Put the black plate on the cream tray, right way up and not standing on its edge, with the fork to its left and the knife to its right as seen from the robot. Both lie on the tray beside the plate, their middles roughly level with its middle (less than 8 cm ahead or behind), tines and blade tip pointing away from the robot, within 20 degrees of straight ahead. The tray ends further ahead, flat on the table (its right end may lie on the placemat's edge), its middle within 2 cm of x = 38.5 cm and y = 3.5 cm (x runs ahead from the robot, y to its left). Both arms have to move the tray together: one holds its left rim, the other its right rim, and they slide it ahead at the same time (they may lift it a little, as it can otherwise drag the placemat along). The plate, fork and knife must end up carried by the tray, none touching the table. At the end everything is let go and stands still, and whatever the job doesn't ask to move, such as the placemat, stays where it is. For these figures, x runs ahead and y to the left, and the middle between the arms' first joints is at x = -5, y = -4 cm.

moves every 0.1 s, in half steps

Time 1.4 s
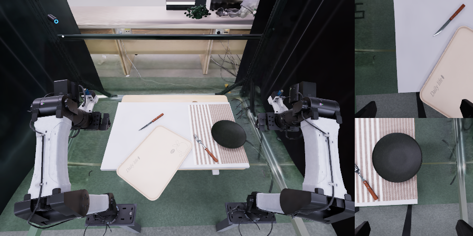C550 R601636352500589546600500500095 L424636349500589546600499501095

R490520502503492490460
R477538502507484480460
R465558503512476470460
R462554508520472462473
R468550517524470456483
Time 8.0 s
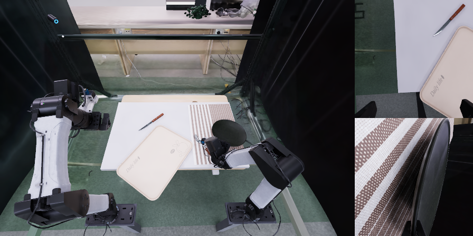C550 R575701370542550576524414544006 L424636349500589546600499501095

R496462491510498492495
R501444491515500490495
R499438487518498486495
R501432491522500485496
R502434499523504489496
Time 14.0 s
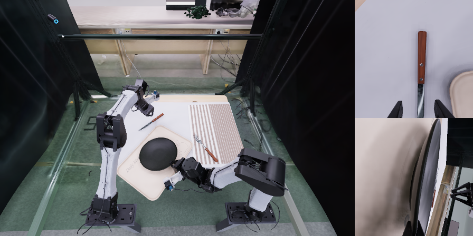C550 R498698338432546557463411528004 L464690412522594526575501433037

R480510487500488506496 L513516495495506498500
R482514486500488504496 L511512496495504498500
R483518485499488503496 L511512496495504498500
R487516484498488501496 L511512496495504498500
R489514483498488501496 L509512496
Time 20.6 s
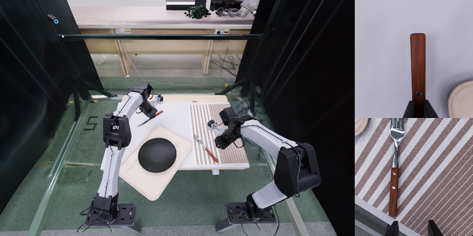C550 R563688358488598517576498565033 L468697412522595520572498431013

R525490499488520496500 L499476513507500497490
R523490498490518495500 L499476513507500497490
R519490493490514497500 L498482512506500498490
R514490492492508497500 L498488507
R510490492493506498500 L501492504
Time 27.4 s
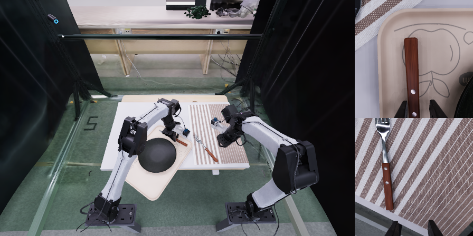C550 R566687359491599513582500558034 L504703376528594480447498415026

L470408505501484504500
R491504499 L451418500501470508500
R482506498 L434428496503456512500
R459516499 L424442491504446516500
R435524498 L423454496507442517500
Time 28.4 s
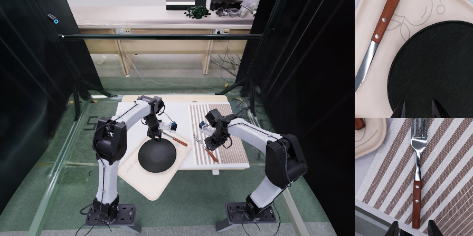C550 R551692357490599510581502559034 L480690366520597486498486401032

R501498513506506498500 L430466508515436511500
R503502507504504499500 L428468509515436511500
R503502507 L428468507515436511500
R502502506 L428468509515436511500
R501502504 L428470507514436509500
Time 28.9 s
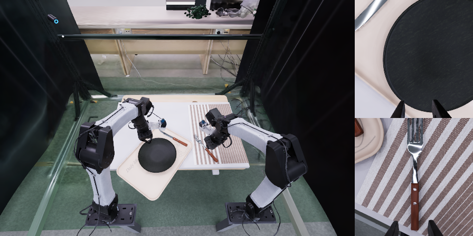C550 R551691358490599512582501557034 L467687362517598494534489407032

L428470507516436509500
L427470505516436509500
L426470503516438509500
L427470505518438508500
L424472504518438508500
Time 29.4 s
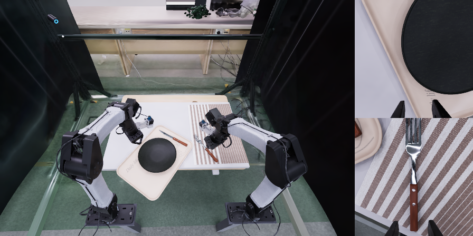C550 R551692358491599513582500557034 L454684358513599502565493425032

L424472504518436508500
L422470505517436506500
L422472505519436505500
L426472503519440505500
L428474503519442505500
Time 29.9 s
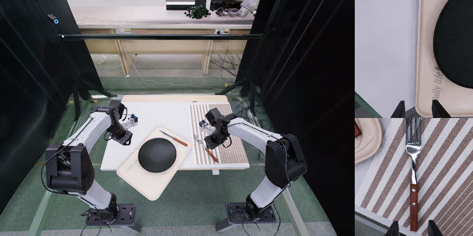C550 R551692358491599513582500557034 L441681354509599509588497453032

L431474504519444503500
L431474504519444503500
L448478510517460504500
L452478510517464504500
L455480511517466504500
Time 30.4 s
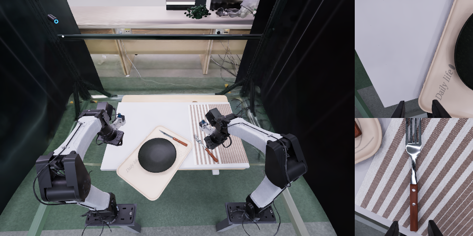C550 R551692358491599513582500557034 L432679351506599515597498477032

L452480508517464504500
L461480511517472504500
L466480511517476506500
L467482513516478507500
L467482513515478505500
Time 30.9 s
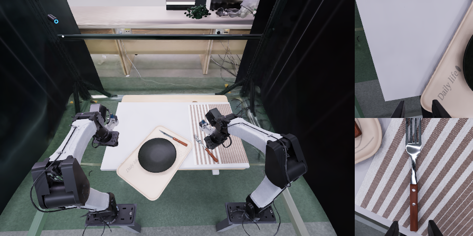C550 R551692358491599513582500557034 L428678350504598518599497490032

L465480514515478505500
L465480514515478505500
L467480513515478505500
L473482513516484507500
L478484515514488507500
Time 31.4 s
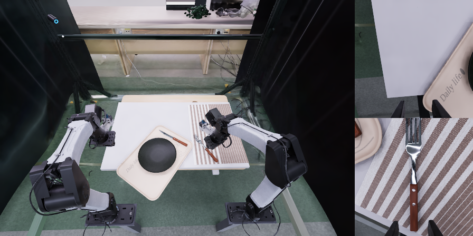C550 R551692358491599513582500557034 L424677349503598519600497499032

L482484516513490506500
L481484518513492506500
L481484518511492506500
L483484517511492506500
L485486517511494506500
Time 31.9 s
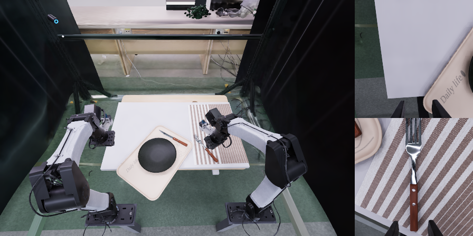C550 R551692358491599513582500557034 L424677350502598522600497501032

L488486513509496505500
L491490510506498504500
L496496506
L499496503
L499496503
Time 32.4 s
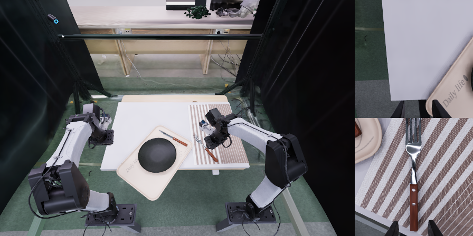C550 R551692358491599513582500557034 L422676351500597525600500502032

hold
hold
hold
hold
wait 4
R500522500
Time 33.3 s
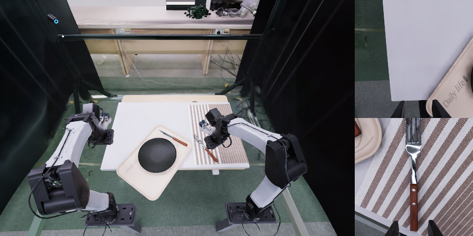C550 R552692358491599513582500557034 L422675351500597525600500502032

R499544503
R498560505
R494562513
R490548519507500502500
R490538523510500503500
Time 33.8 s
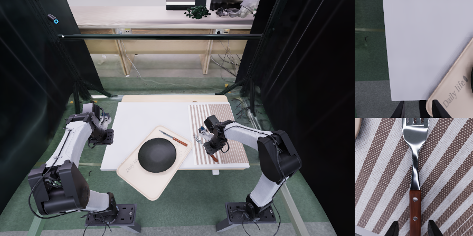C550 R553704356493599509582501557034 L422675351500597525600500502032

R487528522510500505500
R490524519508500503500
R490520517508500503500
R491518514506500504500
R492512512
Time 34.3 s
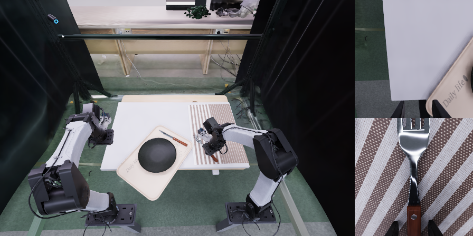C550 R552708357492599511582500557034 L422675351500597525600500502032

R494512511
R494512511
R494512511
R494510511
R494512511
R494506511
R494502511
R494502511505500502466
R494502511505500502466
R497502508503500501487
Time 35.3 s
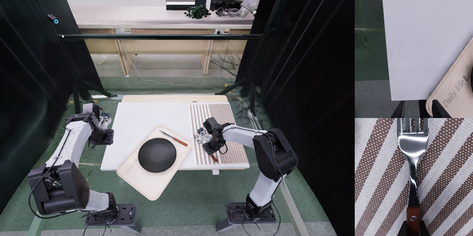C550 R552708358492599512582500557013 L422675351500597525600500502032

R497502508503500501488
R497502508503500501488
R497502508
R497488508
R496472506
R496450506
R496430506
R495414509
R497406503
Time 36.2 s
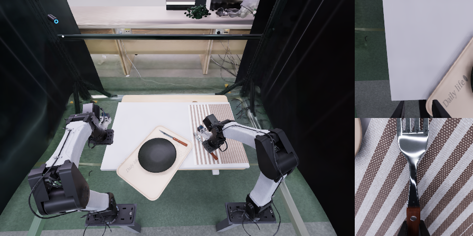C550 R551703360492599512582500557013 L422675351500597525600500502032

R500422500
R502444495
R503462492
R502468495
R500466500
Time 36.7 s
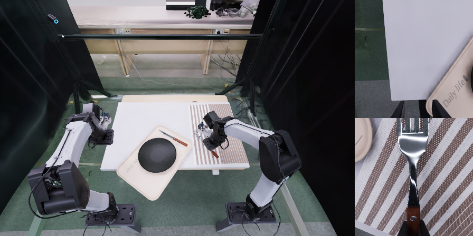C550 R551698359492599511582500557013 L422675351500597525600500502032

R499466503
R497468503505500502490
R498476505
R499490503
hold
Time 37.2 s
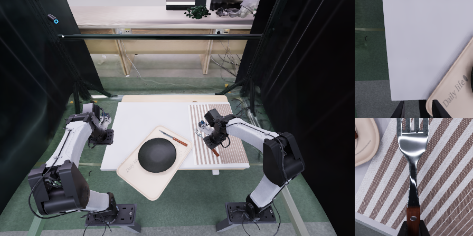C550 R551694359491599513582500557013 L422675351500597525600500502032

hold
hold
hold
hold
R479502489500496500490
R457502478500494500490
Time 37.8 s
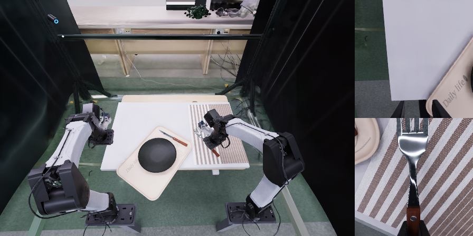C550 R550694358492599513581499558013 L422675351500597525600500502032

R436500467500492500490
R427500462500492500490
R426500465501494502490
R428502464498496501490
R428504464497498499490
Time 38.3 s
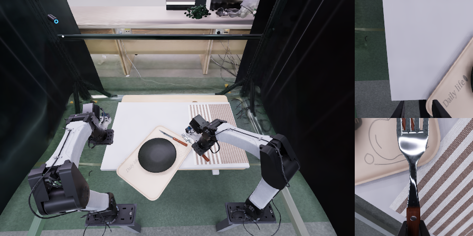C550 R534692350489599513575500566013 L422675351500597525600500502032

R428508464497498499490
R427512462497498497490
R431514461496496495490
R430512463496496495490
R430512463498496494490
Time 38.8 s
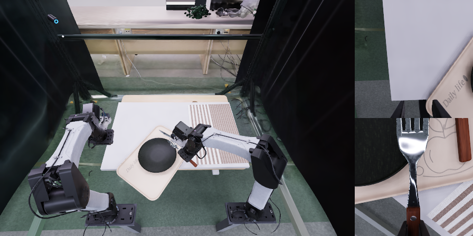C550 R517692341487598512569500572013 L422675351500597525600500502032

R431512463498496494490
R431514463498496494490
R431514463498496494490
R431514463498496494490
R433516462498496494490
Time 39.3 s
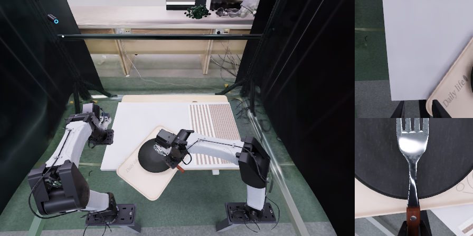C550 R500691333486598511564500577013 L422675351500597525600500502032

R433516462498496494490
R433518462497496493490
R433518462497496493490
R433518462497496493490
R435520461499494492490
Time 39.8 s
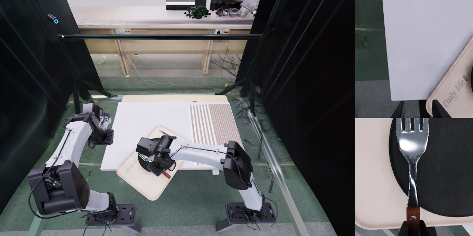C550 R483690324484598510558501581013 L422675351500597525600500502032

R435520461499494492490
R440528461498494490490
R443534464498494490490
R470534478498498490490
R485546484497500488490
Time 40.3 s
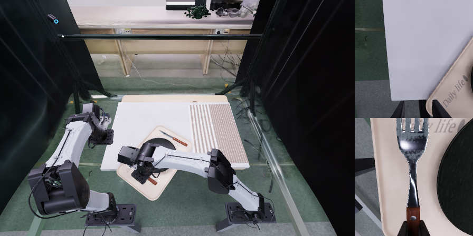C550 R469691316483598509553501585013 L422675351500597525600500502032

R492554490498500490490
R492550497499502492490
R493556498500502494490
R494554500
R493550503
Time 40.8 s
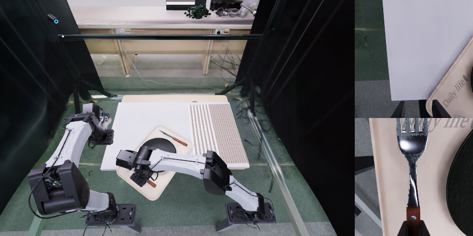C550 R468695315485598508553501585013 L422675351500597525600500502032

R499558503
R503560501502500493490
R506562500501500491490
R507556502501500491490
R505556502499502492490
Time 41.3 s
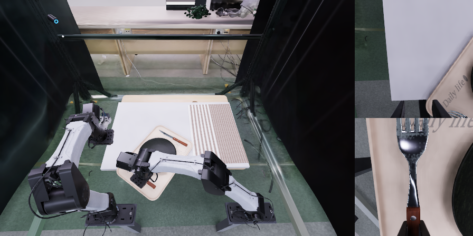C550 R467699315485598509553501585013 L422675351500597525600500502032

R508556503500502494490
R508560503500502494490
R510556503499502492490
R505542502500502494490
R503538503
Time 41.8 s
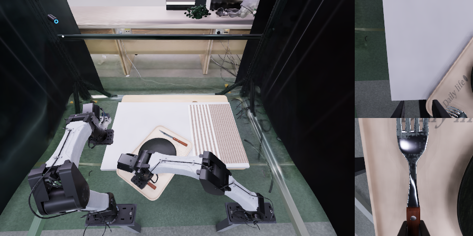C550 R467702315485598509553500585013 L422675351500597525600500502032

R505538502500502494490
R505538502500502494490
R506536504500502494514
R508532503500502494514
R507522502500500496512
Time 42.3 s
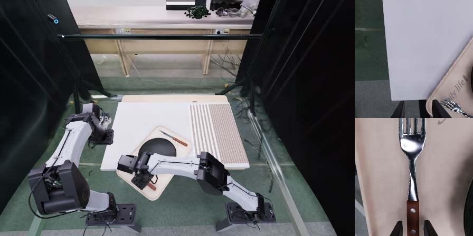C550 R468706315487599509553500585025 L422675351500597525600500502032

R505510502
R503504501
hold
hold
hold
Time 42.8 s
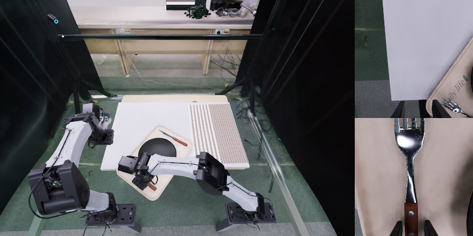C550 R468707315488599509553499585025 L422675351500597525600500502032

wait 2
R502480499 L506510483502488493500
R502460499 L512518465502478484500
R506432500 L518530443503466475500
R505406502 L525532432505460468500
R523408521496504506500 L527530433507456463500
R543418539493506509500 L531532436506454461500
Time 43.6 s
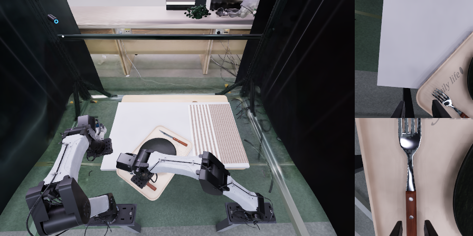C550 R469700316488599508554499584025 L424681339508596526596486523032

R563436550489508511500 L532532438505454459500
R568446563488508513500 L536534439504454460500
R557454563488506518506 L536534439501456459500
R547460554488504520506 L535534437500456457500
R544460551487502522500 L532526451499466464500
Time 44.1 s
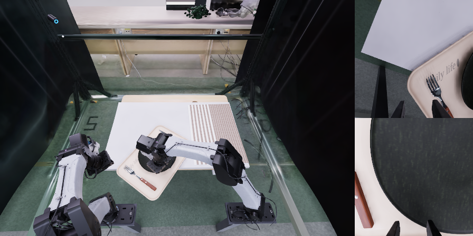C550 R486697329489599503562505578031 L427687326519593531580467549032

R542460552487502522500 L532520462497476471500
R543458554488502524500 L529516471497484475500
R543458554490502523500 L524514478497488482500
R546460551489502521500 L519510484497492486500
R544460551489500521500 L519506488498496490500
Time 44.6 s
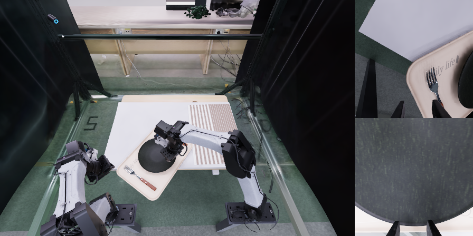C550 R498696342483598496567515573031 L429689323524591533573460556032

R546460551489500521500 L518506491498498490500
R548462550488500520500 L515508490499498492500
R551460549487500520500 L515508490499498492500
R551460547487500520500 L513506490498498494500
R552460546486500518500 L509502494
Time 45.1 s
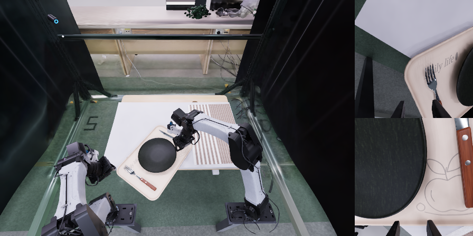C550 R511695356476596490571525566031 L431689322527591533571458557032

R545462543488500518500 L504502499
R540462542488500518500
R538470541487498516500
R524480523488496513500
R522486517487496511500
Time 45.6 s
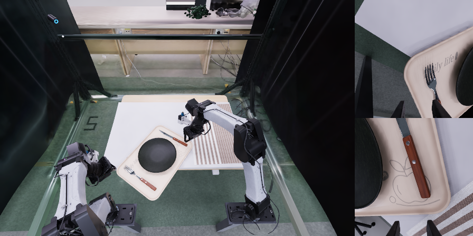C550 R522692366470594487573531561031 L431690321527591533570458558032

R520484513487496511500
R518482519487498511500
R511482513490498513500
R513482510491498510500
R507482506491498510500
